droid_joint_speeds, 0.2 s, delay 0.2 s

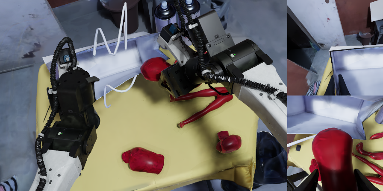R joints 16 88 84 -52 -22 -3, 358 -66 235, 40 50 -77, 49 -82 -28, 60. L joints -19 78 58 -8 -37 2, 413 193 258, 87 33 -37, 22 -92 -31, 6. Camera 9 -10 861, 45 3 -89, -19 -97 -12

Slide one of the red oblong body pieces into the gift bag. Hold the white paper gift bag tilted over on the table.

[0.00, 0.13, 0.25, -0.14, 0.00, -0.01, 0.81, -0.09, 0.03, -0.13, 0.32, -0.15, 0.12, 1.00]
